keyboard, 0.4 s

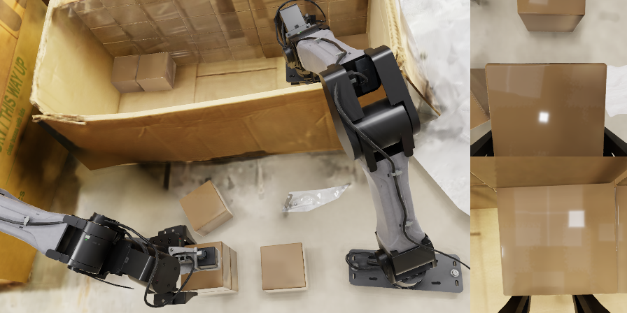R -17 806 568, 4 91 41, 100 0 -9, 43. L -283 747 110, 32 95 1, 4 0 -100, 92. Camera 853, -23 88 41, 97 25 0

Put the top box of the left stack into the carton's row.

R> a2 r77 s47 k3 z40 L> x27
